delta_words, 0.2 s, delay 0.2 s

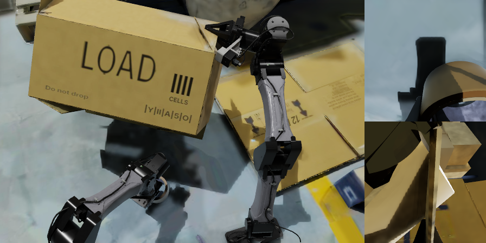R 78 538 647, -96 -12 26, 12 -99 -1, 4. L -124 1029 296, 0 100 0, 55 0 83, 13. Camera 1061, 0 85 52, 100 0 0

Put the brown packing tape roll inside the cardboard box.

R right 0 tipaway 0 close 4 L left 8 up 27 near 8 tipaway 0 close 13
